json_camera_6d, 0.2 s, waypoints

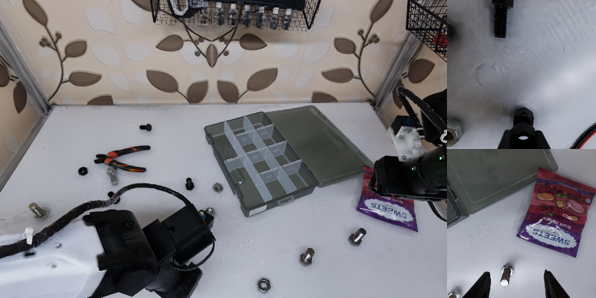R 322 74 517, 4 32 95, 99 8 -7, 49. L -82 243 498, 12 53 84, 84 41 -37, 20. Camera 571, 0 -68 -74
{"right": {"position": [0.322, 0.074, 0.517], "rotation": [0.103, -0.943, 0.317, 0.994, 0.084, -0.072], "gripper": 0.049}, "left": {"position": [-0.082, 0.243, 0.498], "rotation": [0.537, -0.747, 0.391, 0.835, 0.407, -0.370], "gripper": 0.020}}

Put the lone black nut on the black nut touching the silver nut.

{"right": {"position": [0.322, 0.074, 0.517], "rotation": [0.103, -0.943, 0.318, 0.994, 0.084, -0.072], "gripper": 0.049}, "left": {"position": [-0.080, 0.248, 0.504], "rotation": [0.534, -0.750, 0.390, 0.837, 0.404, -0.369], "gripper": 0.007}}
